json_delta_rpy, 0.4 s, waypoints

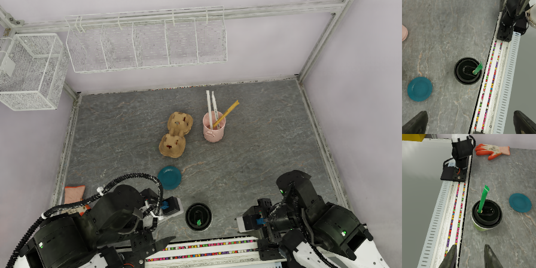R 77 -114 270, -6 83 -56, 100 8 2, 29. L 105 79 315, 12 -59 -80, -96 -27 6, 90. Camera 54 -17 895, 43 -2 -90, -9 -100 -2

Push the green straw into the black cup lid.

{"done": true}
